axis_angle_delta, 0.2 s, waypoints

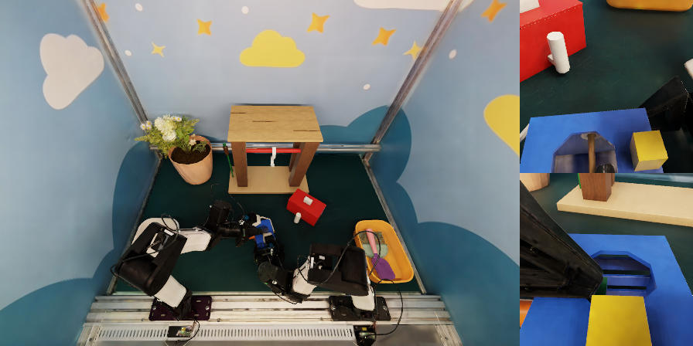R 225 16 49, 93 24 -27, 25 -97 -1, 74. L 244 40 96, 11 -92 -39, -99 -12 1, 0. Camera -105 57 884, 64 -2 -77, 0 -100 2

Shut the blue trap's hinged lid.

right position: 0.0 0.0 0.0; rotation: 0.94 -0.03 0.34 0.2; gripper: 5.7
left position: -0.2 -0.1 -1.0; rotation: -0.31 -0.09 -0.95 1.6
